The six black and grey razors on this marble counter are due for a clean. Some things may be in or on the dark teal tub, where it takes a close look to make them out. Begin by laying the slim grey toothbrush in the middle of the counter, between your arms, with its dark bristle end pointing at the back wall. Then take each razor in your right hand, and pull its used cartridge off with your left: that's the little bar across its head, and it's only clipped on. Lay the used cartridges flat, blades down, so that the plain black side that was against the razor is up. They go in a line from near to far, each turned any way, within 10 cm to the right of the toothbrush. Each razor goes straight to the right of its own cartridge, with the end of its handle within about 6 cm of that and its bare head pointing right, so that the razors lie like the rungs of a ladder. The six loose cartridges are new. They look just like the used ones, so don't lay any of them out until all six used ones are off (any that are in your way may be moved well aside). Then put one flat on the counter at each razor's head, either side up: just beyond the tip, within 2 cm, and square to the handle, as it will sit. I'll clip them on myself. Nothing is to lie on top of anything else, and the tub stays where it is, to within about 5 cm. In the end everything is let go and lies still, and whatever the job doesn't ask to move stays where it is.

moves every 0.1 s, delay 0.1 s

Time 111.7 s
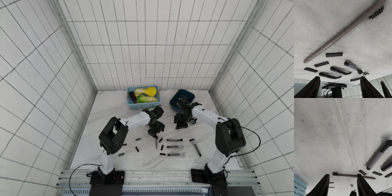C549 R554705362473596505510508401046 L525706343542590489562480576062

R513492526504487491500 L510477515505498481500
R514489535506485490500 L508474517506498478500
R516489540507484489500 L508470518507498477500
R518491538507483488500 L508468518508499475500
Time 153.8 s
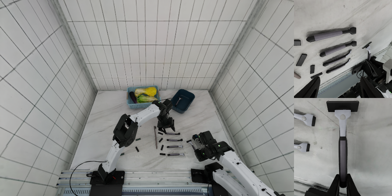C549 R582712309494599512595503530012 L543698345547583470586449492062

R492472480491520484490 L503492500500500497500
R494472488497522481490 L502492500
R493472494502522479490 L502493500
R489474503508521478490 L502494500
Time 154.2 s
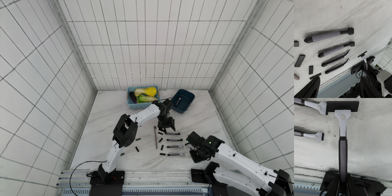C549 R576705303510599503597490522012 L543697345548582470585448492062

R484476510513519479490 L501495501
R478482517518517481490 L501497501
R473487521521515483490
R481491518518512487490
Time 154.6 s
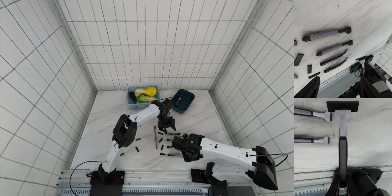C549 R567702306529595510595470510012 L544696344549582470584447492062

R479496519518510489490
R477499520519507491490
R472502521519505491490
R480500517515504494490
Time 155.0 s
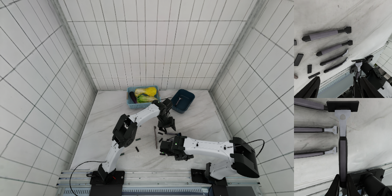C549 R558704309541589520591459500012 L544696344549582470584447492062

R484500516514503496490
R486500514512502497490
R484501513512501496490
R485502512510501496490
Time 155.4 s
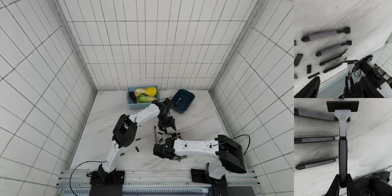C549 R554706312543586526590457495012 L544695345549582470584446492062

R488500512510501497490
R491498510509501497490
R493497509508500497490
R493497509507500497490
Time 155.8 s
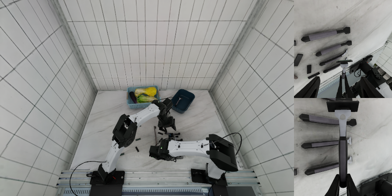C549 R550709313545584531589455492012 L544695345549582470584446492062

R493498509507500497490
R493499509507500497490
R495498507507500497490
R497496507506500497490
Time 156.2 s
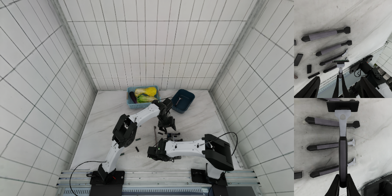C549 R548710314545583532589455491012 L544695345549582470584446492062

R499494506505500497490
R499493506505499497490
R500493506504499497490
R501494506504499497490
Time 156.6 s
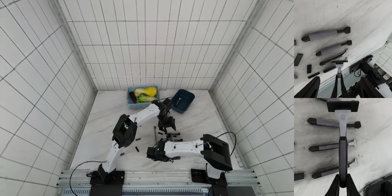C549 R547710315545583534589455490012 L544695345549582470584446492062

R502494505503500497490
R504495502502500497490
R504497501501500497490
R503498500
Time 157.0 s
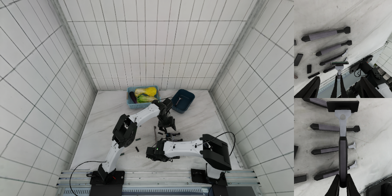C549 R547709316546581536588455489012 L544695345549582470584446492062

R502499499
hold
hold
hold
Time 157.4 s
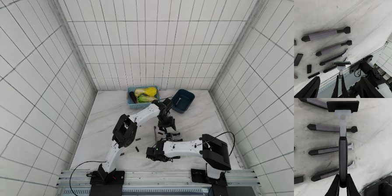C549 R548709316548580537588453489012 L544695345549582470584446492062

hold
L502504499
L504507497499501500500
L507512495499502501500
L510517493498503502500
L511519492498503502500
L510522493498503503500
L507521494497502503500
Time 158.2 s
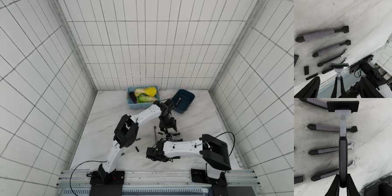C549 R548709316548580537588453489012 L546698343548582468584447490062

L507519496498502502500
L506518496498502502500
L506517495498502502500
L506517495498502502500
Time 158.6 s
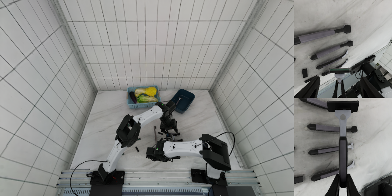C549 R548709316548580537588453489012 L548700342547582467585448490062

L506517495498502502500
L504515496
L503514497
L502512497
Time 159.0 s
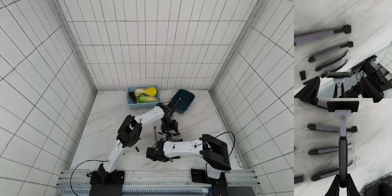C549 R548709316548580537588453489012 L549702341546582466585448489062

L502511497
L502511497
L502511498
L502510498
L501507499
L501502500
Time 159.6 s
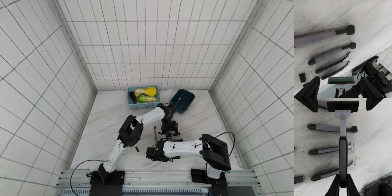C549 R548709316548580537588453489012 L549705341544582464586450489062

hold
hold
hold
L500499500500500500460
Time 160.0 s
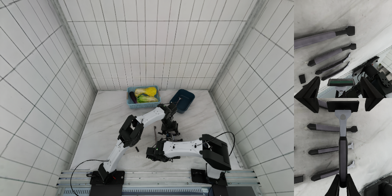C549 R548709316548580537588453489012 L549705341544582465586449489062

L500499499500500500460
L500499499500500500460
L499499500500500500464
L499499500500500500464
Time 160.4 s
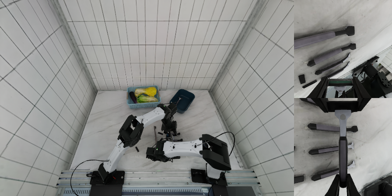C549 R548709316547580536588453489012 L549705341545582465585449489038

L500499499500500500464
L499499502
L499498506
L499496513
L499494520
L500493525
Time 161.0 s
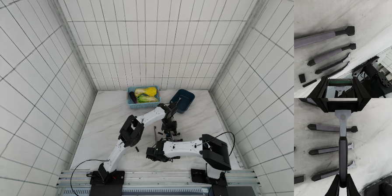C549 R548709316547580537588453488012 L549704341543582463586450489038

L498493528
R500501497 L498493531503499498490
R499502496497500500490 L498494530505499497490
R500502497 L495495525504499498490
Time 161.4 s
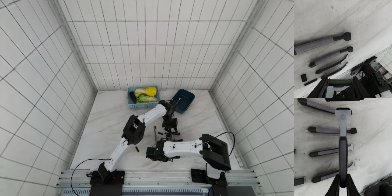C549 R548709316547580536588453488012 L551701349545582464585448489038

L492501513
R500499503 L493506509499501503490
R500499503 L493507508499501503490
R500499503 L493506505499501503490
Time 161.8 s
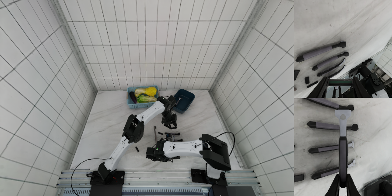C549 R547709315547581535588453489012 L551700352547582466584447489038

R500499503 L492504505499501503490
R500499503 L492503507
R500499503 L493504507
R500499503 L491506504499500503490
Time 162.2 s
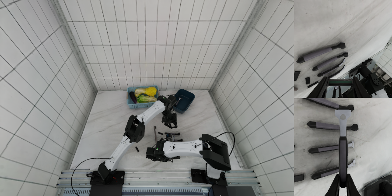C549 R547709315547581535588453489012 L551699354546582466584447488038

R500499502 L492507502498500503490
L493507502
L493506502
L494506503
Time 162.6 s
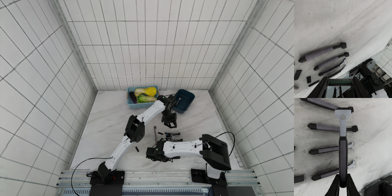C549 R547709316547580536588453489012 L550700354545582465585448489038

L495505503
L497504502
L498502501
hold
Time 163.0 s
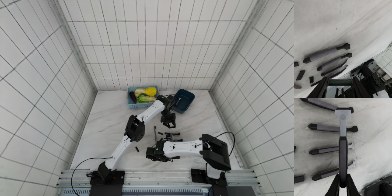C549 R547709316547580537588453489012 L549701354544582464586449489038

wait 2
R501500501499502501490 L499500501500498501490
R501501502499504501490 L498501502500497502490
R500501504499508503490 L495504504498492505490
R500501505498512504490 L492507506496488507490
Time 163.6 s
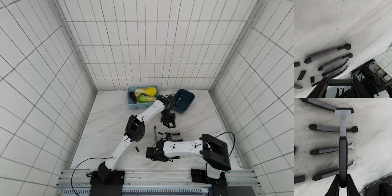C549 R547709316547580536588454488012 L548701355544583465586450489038

R501502507497517505490 L487510508495483510490
R501503506496520506490 L485511510494479512490
R502504506495522506490 L484508511495477513490
R502504505495523507490 L485502512497476512490
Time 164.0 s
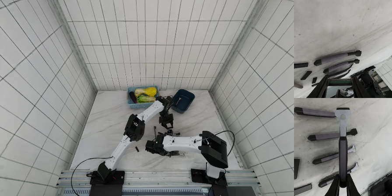C549 R546708321547583529588459475012 L544707356539585465591460504038

R502504504495521506490 L484500511497475512490
R501503502495520506490 L484497511497475511490
R501503500495515504490 L484493512499474511490
R501503498496512503490 L484493513499474510490
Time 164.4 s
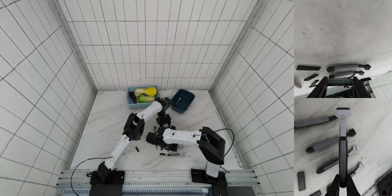C549 R546709325546587518583465457012 L538713359533589468593476528038

R501503495496508502490 L483494511499474511490
R501503494496505501490 L483495511499474511490
R501502494497504501490 L483496510499474510490
R501502495497503501490 L484497508500476510490
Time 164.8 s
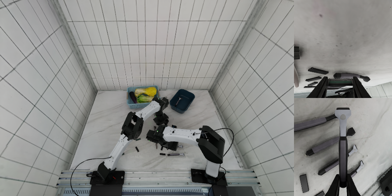C549 R547709325546588515582465454012 L533716362528592472586488549038

R501502495497503501490 L489493507501482506490
R501502496497502500490 L493493506501486505490
R501501497 L495494505501489503490
R501501498 L495495503501490503490
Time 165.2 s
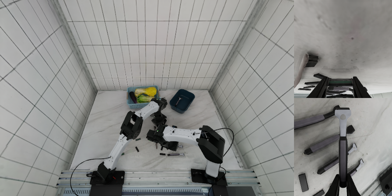C549 R547709324546588512581465453012 L530719363525593474580494559038

L496495502501492502490
L497496501500494502490
L498496502500495501490
L498498501500496502490
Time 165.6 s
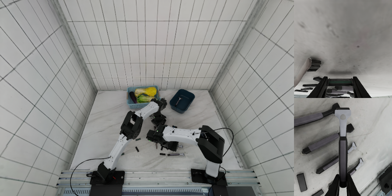C549 R547709323546588511580464453012 L529720363524594475577497563038

L498498501500496501490
L498499501500497501490
L499501501500497501490
L499501501500497501490
L499501500499497501490
L498501500499497502490
L498501500499497502490
L498501500499497502490
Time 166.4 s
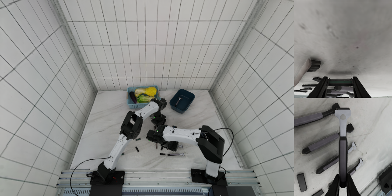C549 R547709323546588511580464453012 L530720364525594476577496564038

L497502499499497502490
L497502498499498502490
L498502498
L498502498
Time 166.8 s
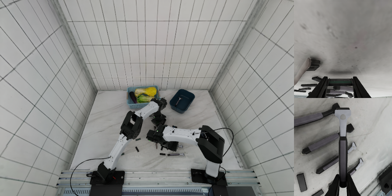C549 R547709323546588511580464453012 L529720364524594476576497565038

L498501498
L498502498
L499502498499500500514
L499501498499500500512
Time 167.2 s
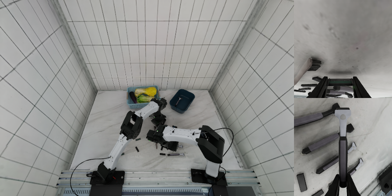C549 R547709323546588511580464453012 L529720364524594476575497566038

L499501498499500500511
hold
hold
hold
